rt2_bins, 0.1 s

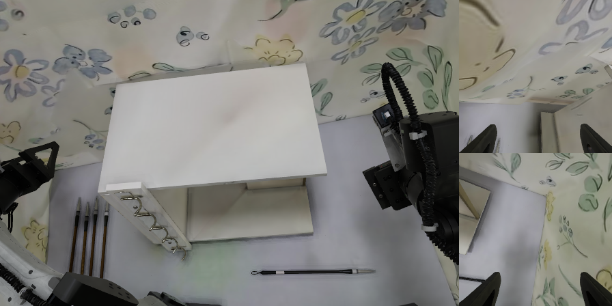R 266 -205 318, 59 -12 -80, 33 -87 37, 83. L 293 475 304, 88 -12 -46, 10 -90 43, 84. Camera 38 5 881, 40 14 -91, 5 -99 -13

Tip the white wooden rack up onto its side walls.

0 126 139 131 114 120 142 42 130 121 129 112 126 129 43
